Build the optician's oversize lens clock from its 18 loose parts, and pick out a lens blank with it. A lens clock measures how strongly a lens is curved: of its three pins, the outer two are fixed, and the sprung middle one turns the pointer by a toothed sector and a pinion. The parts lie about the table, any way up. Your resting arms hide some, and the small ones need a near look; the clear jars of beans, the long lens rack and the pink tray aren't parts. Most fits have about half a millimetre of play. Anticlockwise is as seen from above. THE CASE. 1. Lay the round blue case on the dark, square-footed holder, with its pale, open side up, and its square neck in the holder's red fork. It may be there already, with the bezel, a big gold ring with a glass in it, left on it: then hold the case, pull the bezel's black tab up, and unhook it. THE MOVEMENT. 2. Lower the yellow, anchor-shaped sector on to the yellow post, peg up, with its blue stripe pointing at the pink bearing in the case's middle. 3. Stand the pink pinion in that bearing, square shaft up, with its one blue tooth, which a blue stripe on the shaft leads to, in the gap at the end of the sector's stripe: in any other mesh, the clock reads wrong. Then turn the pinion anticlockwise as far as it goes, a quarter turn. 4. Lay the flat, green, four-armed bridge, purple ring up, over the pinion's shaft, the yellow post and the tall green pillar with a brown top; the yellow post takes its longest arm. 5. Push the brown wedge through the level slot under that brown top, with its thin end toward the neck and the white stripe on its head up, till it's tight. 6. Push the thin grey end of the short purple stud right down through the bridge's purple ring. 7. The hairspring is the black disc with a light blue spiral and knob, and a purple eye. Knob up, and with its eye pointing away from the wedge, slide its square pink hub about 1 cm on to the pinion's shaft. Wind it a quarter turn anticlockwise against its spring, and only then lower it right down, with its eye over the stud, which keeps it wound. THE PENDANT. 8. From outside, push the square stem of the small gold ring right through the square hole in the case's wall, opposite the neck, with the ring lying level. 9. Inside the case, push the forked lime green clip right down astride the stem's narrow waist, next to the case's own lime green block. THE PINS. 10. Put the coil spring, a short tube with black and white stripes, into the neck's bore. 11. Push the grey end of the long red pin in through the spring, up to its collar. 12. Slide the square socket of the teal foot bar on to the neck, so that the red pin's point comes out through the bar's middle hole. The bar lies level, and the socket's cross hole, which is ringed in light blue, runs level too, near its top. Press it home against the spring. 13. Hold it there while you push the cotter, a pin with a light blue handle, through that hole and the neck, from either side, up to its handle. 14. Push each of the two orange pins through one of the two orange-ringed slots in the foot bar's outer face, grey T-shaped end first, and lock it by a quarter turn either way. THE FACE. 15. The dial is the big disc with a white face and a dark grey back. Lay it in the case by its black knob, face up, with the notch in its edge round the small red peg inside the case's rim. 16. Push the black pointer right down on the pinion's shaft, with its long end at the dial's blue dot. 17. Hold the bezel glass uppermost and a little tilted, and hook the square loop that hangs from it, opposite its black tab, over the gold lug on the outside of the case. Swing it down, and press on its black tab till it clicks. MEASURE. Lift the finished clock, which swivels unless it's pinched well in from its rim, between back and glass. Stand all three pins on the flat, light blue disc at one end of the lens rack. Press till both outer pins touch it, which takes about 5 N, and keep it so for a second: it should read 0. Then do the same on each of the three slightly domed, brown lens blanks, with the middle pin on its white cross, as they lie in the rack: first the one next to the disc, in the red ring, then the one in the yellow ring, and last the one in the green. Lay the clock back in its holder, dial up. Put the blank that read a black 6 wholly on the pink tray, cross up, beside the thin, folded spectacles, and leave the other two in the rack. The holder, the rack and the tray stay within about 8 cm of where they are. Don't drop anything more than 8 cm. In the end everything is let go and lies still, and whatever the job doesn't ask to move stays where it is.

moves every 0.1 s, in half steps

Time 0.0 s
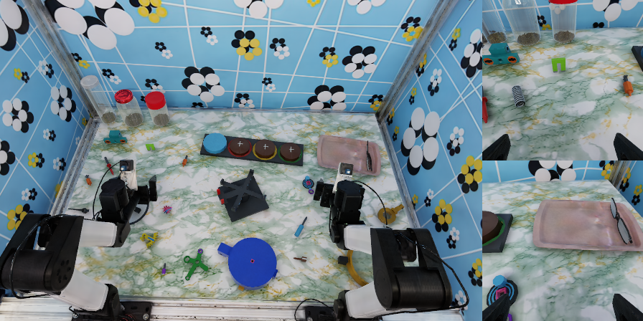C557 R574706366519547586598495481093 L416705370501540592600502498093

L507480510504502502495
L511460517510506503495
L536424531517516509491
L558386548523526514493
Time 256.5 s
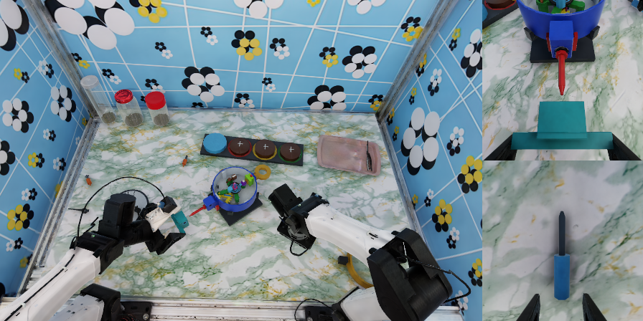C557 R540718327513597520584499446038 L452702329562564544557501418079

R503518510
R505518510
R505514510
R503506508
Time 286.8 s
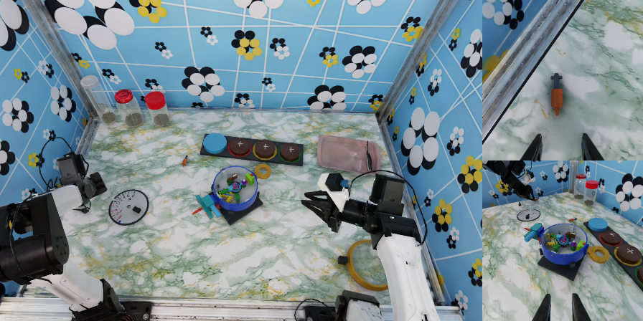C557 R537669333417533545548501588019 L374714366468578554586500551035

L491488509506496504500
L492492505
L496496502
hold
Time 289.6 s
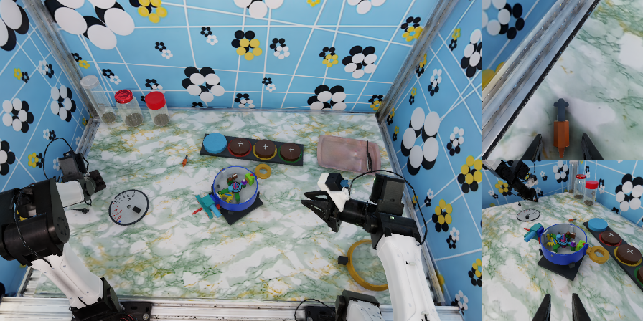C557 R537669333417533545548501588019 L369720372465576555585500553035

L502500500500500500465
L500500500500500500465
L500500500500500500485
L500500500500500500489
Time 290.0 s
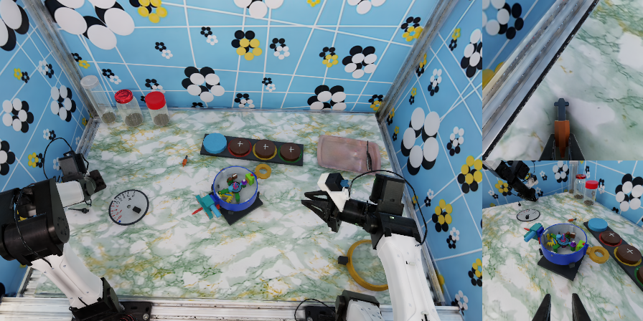C557 R537669333417533545548501588019 L369720372465576555585500553012

L500500500500500500489
L500500500500500500489
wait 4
L500480500
L500458500
L512434505502504500490
L525412506504510502490
L565400513508524503490
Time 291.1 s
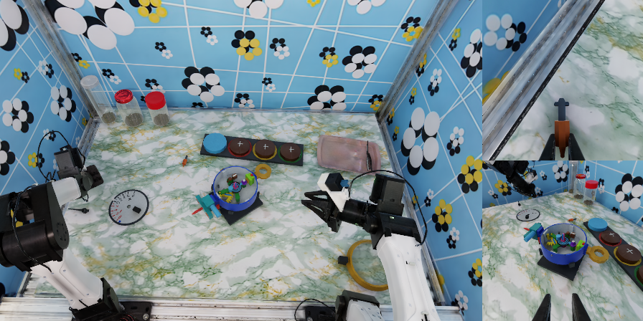C557 R537669333417533545548500588019 L369714374466575556585500553012

L602404516508536503490
L639420511504548502490
L653430502500554502490
L655440484498556502490
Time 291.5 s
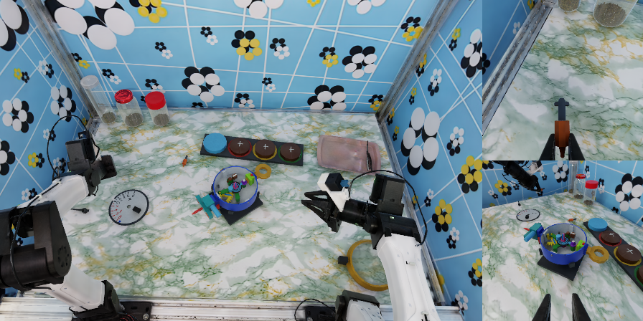C557 R537669333417533545548500588019 L386700378477571567594499534012

L656446472498558502490
L655454458498560502490
L654466444494560502490
L651480426492562503490
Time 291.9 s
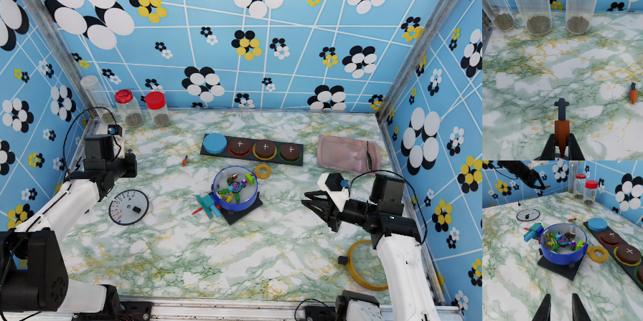C557 R537669333417533545548500588019 L413689375500568573600501499012

L650488414490562505490
L643494401490564505490
L636496393490564505490
L627502382488566505490
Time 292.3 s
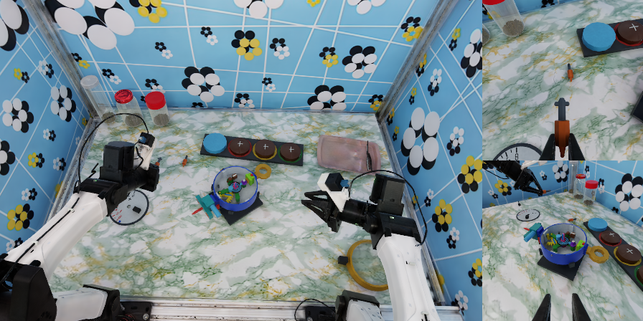C557 R537669333417533545548500588019 L437685364522569569594503467012

L621508372488566505490
L610516361486568505490
L601522354486568507490
L580534360485564507490
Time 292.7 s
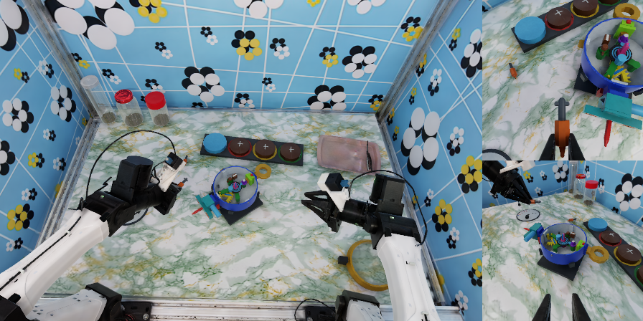C557 R537669333417533545548500588019 L456684346543571556577504436012

L564542367483558509490
L538558395483544509490
L522566418483532509490
L508570445486520505490
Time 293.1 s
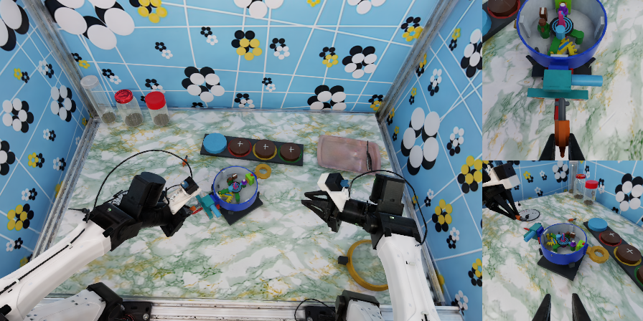C557 R537669333417533545548500588019 L462691332550576541561502421012

L503568462492512503490
L504560476496508500490
L507550485498506498490
L509526491
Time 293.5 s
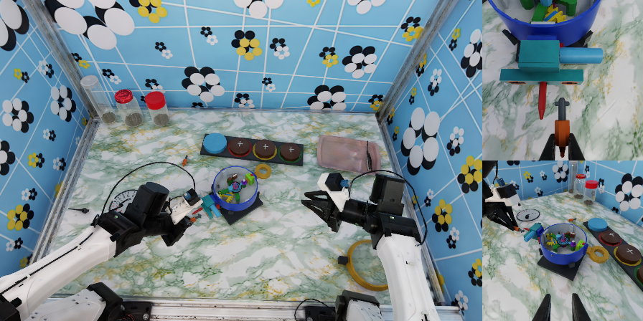C557 R537669333417533545548500588019 L462700329549579537560500420012

L510512493502504496490
L507504491502504496490
L505506490
L505508486
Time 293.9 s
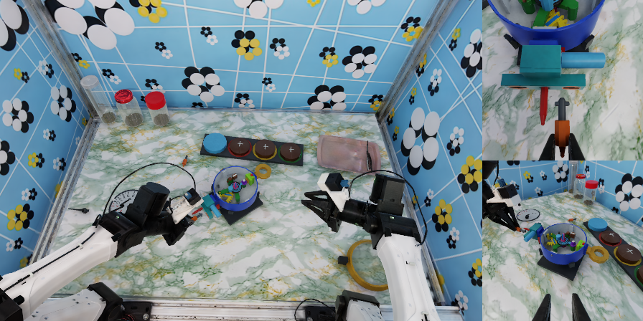C557 R537669333417533545548500588019 L462700330551577538560501420012

L503510484
L503508486
L501502492
L502496496
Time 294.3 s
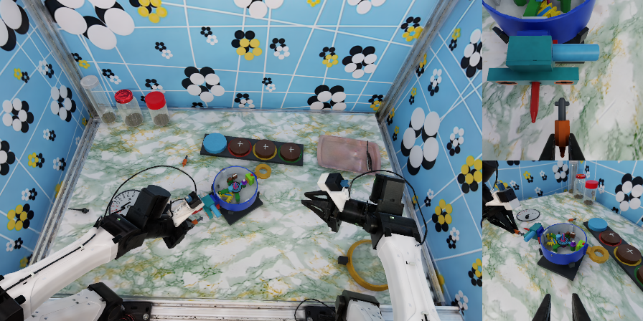C557 R537669333417533545548500588019 L463702328551578536558500419012

L502494500
L500498500
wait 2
L504502504
L509502507502500498490
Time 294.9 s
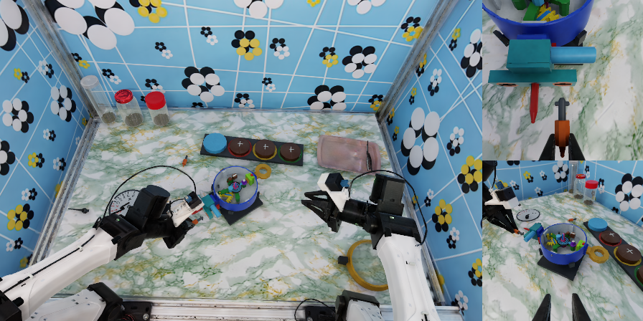C557 R537669333417533545548500588019 L463701328552577537558500418012

L515502509
L513504511
L509506507
L503504508
